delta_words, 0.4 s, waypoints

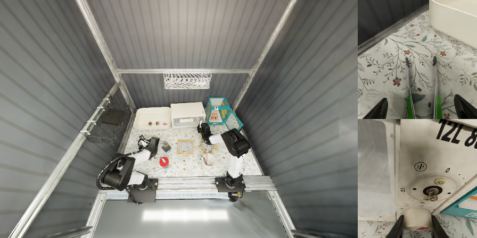R 208 797 590, 2 38 93, 97 -23 7, 35. L -296 821 400, -59 55 59, 70 0 71, 80. Camera 882, -1 77 63, 100 1 0

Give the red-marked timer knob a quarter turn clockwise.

R right 1 near 1 tipnear 2 ccw 1 tipleft 21 close 3 L tipaway 0 close 1
